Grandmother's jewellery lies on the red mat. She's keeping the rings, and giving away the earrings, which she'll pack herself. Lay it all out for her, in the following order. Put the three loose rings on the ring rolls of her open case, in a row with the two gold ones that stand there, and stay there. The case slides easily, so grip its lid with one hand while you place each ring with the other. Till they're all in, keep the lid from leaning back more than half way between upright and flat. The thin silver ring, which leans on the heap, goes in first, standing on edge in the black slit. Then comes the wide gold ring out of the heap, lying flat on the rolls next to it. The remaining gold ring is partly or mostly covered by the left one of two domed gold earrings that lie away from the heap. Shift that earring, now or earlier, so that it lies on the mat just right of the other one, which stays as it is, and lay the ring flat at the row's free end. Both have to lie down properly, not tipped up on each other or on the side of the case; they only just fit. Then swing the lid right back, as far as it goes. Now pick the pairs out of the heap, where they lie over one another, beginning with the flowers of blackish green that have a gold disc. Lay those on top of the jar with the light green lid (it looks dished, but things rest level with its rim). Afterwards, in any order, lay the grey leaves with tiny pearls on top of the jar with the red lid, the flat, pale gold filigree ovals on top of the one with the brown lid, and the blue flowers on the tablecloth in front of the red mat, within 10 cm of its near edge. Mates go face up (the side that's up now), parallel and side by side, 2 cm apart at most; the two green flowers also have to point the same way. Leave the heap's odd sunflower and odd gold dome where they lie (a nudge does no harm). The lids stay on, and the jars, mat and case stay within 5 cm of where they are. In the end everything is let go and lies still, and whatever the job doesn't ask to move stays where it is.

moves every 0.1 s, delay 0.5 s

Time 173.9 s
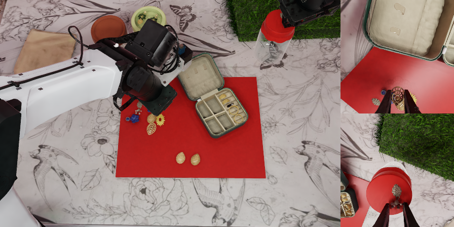C568 R557642360491598520593500538021 L488664330522595523569502427019

R463488477503511501500 L467475505487488507500
R452497475501515501500 L466492509486490505500
R449500475502518501500 L465506513487491503500
R451516478500518499500 L462521518487492502500
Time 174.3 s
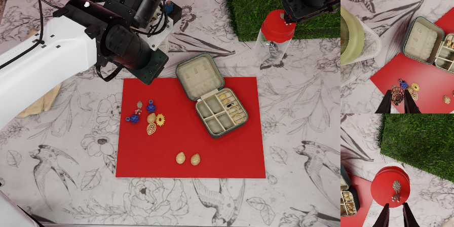C568 R556634360490596527593499537021 L484639340522592531576504435019

R453531480499517498500 L463528524489494502500
R456536482500516497500 L465528529491495501500
R455540483500515497500 L467526531493496500500
R452536486502514498500 L470525529494497500500
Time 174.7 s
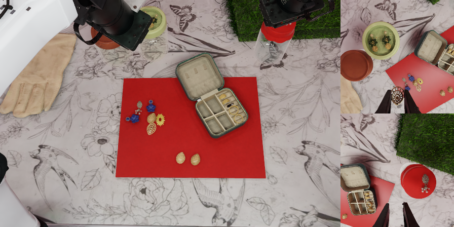C568 R542633354490596528595501532021 L477629346517594531582504443019

R449529489504513500500 L472525527494498499500
R450528489504513500500 L481525521495499499500
R450528489504513500500 L488525516497501499500
R452530487504513498500 L496523507496502499500
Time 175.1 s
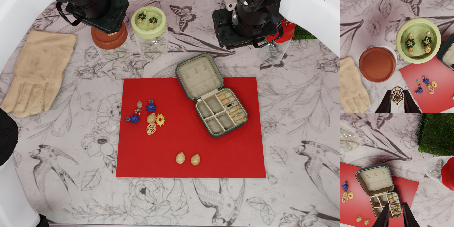C568 R523638346492596528598502522021 L465633357512596526588502452019

R455531483503513497500 L500521504496502499500
R455532482503512497500 L500519502496501499500
R456531483503512497500 L500516501496501499500
R464531487503511496500 L500513501497501498500
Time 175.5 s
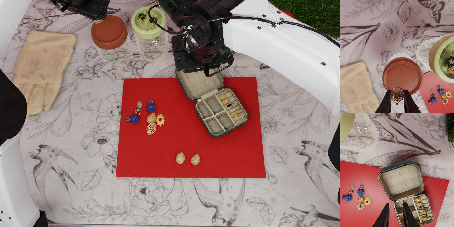C568 R505648339494596528599502515021 L456638367510596526590502456019

R471531489503511496500 L500512501497500498500
R483528495503509496500 L500513500497500498500
R490525500504508497500 L499513500497500499500
R499517503504506497500 L499512500497500499500
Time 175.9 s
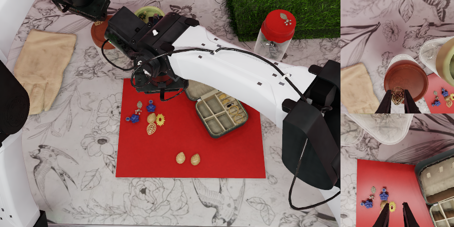C568 R486657333495595529600503508021 L456641369510596525589502455019

R503510505504505497500 L499510499497500500500
R503506505504503497500 L500506498
R504506504503502497500 L500502498
R504506504503502497500
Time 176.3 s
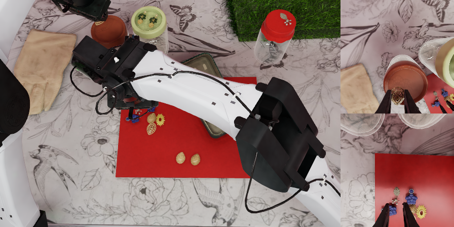C568 R473665329496595530600504502021 L456641369511596525589501455019

R504506504503502497500
R504506503503501497500
R503506502502501497500
R502506500
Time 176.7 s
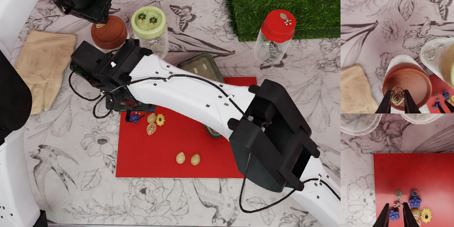C568 R472667329497595531600504498021 L456644369511597523589500455019

R502505498
R501502498
hold
hold
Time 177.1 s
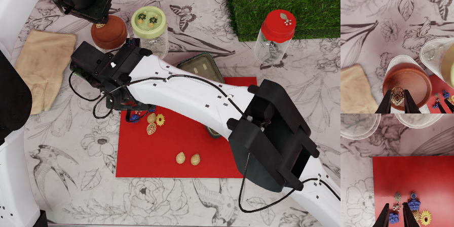C568 R473667330498594534600503497021 L456644369511597523589500455019

hold
hold
hold
hold
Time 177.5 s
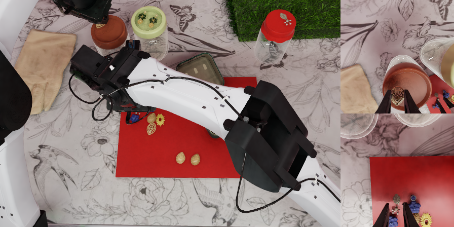C568 R473669330500594534600501497021 L456644369511597522589500455019

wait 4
R501505499499500499500 L500500500
R500509499 L500501500
R499509499498499499500 L500501501
R499512499 L500500502500500500500
R499515499498499498500 L500500503
R498516499 L500501503
R498515499 L501501503
R497513500498499499500 L501502503
R496511500 L501504503500500500500
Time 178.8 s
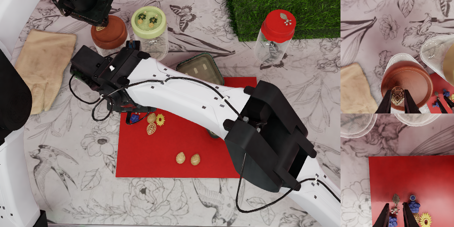C568 R473669330501594534600501497021 L456645368511597521589500455019

R496510500 L500504503
R495507501 L500504503
R495506501 L500504503500500500514
R495506501 L501504503500500500508
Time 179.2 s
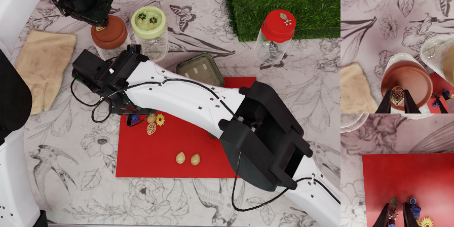C568 R474672330503594533600498497021 L456645368511597521589499455019

R495506500 L501504503
R496506500 L501504503
R496505500 L500503503
R496503500 L500503503
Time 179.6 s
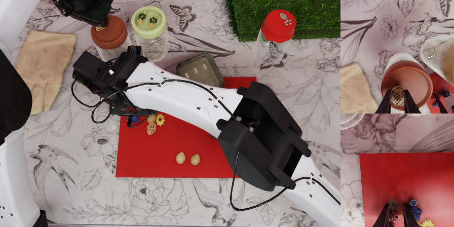C568 R474674330503595532600498497021 L456645368511597521589500455021

R497503500 L500502503
R499503499 L501500503
R499503499 L501498502
R499503499 L500498502
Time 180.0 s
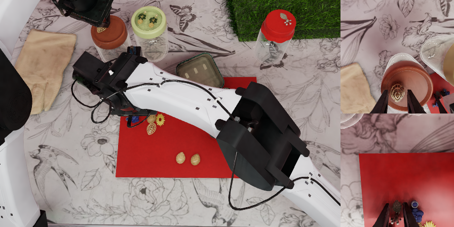C568 R474674330503595532600498497021 L456645368511597520589499455027

R500503499 L500498502
R500503499
R500503499
R500502499
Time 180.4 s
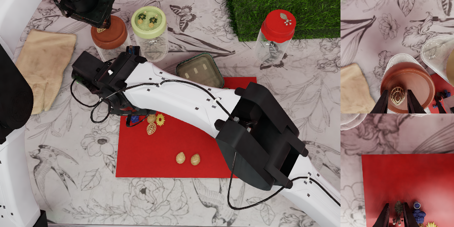C568 R473674330503595532600498497021 L456646368511597520589499455027

R500502499
R501502499
R501502500
R501486503502501502500
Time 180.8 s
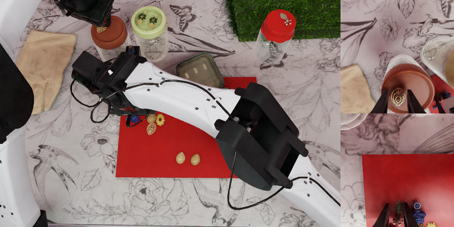C568 R473674330503595532600498497021 L456646369511597521589500455027

R500470506503501505500
R500471505503501504495
R500472504503500504495
R499472503503500504495
R500472504503501504495
R500472504503501504495
R500472504503501504495
R500472504504501504495
R499474504504501503495
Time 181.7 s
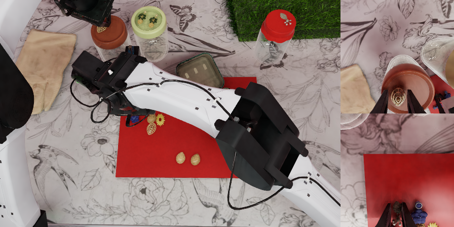C568 R473674330502595532600499498016 L456646369511597521589500455027

R500481504503501502508
R501488503502501501500
R502491502502500500500
R502486501502500501500
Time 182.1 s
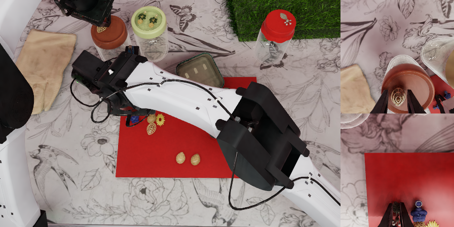C568 R472672330500595532600501498012 L456646369511597521589500455027

R502480501503500502500
R503480501503501502500
R504484500
R507498498500501498500
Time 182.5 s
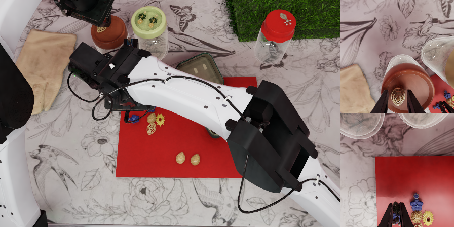C568 R472667330497594534600504498012 L456646369511597521589500455027

R510510496499500495500
R510513496499500495500
R508515498499500496500
R503512501500501497500
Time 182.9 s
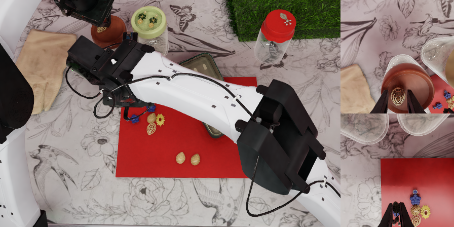C568 R471660331493593536600508498012 L456646369511597521589500455027

R500510503
R499511503500500498500
R498514504
R498517504
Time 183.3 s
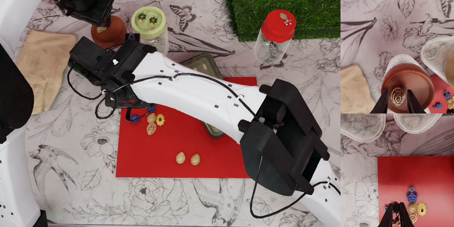C568 R474663329497594534600504498012 L456646369511597521589500455027

R498518504500500497500
R498518504
R498518503
R499520503500500497500
R500521502499500496500
R501519502499500496500
R500512502
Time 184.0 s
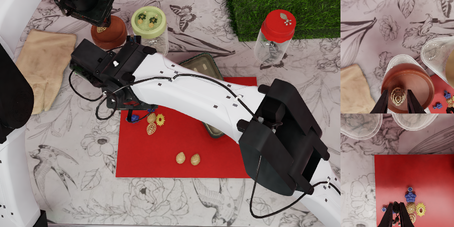C568 R474663329497594534600504498012 L456646369511597521589500455027

R501503501
R500496501
R501496501
R501497500
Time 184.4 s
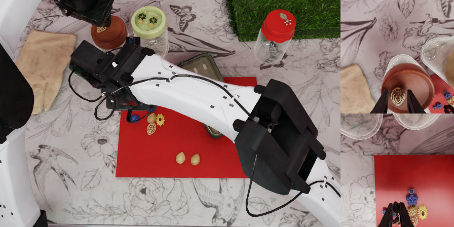C568 R473666329498594534600503498012 L456646369511597521589500455027

R501498499
R501498499
hold
hold
